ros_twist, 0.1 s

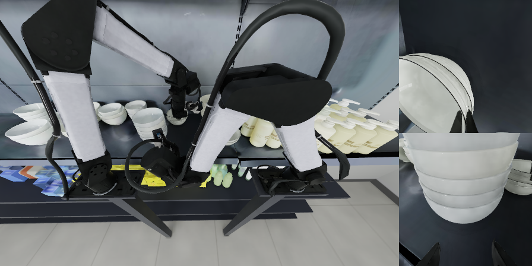R 142 159 40, 85 46 -24, 48 -88 0, 53. L 322 105 64, 34 14 -93, -91 -22 -36, 2. Camera -169 8 394, 74 -2 -67, -2 -100 1

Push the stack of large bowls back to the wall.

right_twist: {linear: {x: 0.000, y: 0.000, z: 0.000}, angular: {x: 0.00, y: 0.00, z: 0.00}}
right_gripper: {position: 0.053}
left_twist: {linear: {x: 0.000, y: -0.026, z: 0.002}, angular: {x: 0.00, y: -0.05, z: -0.28}}
left_gripper: {position: 0.000}
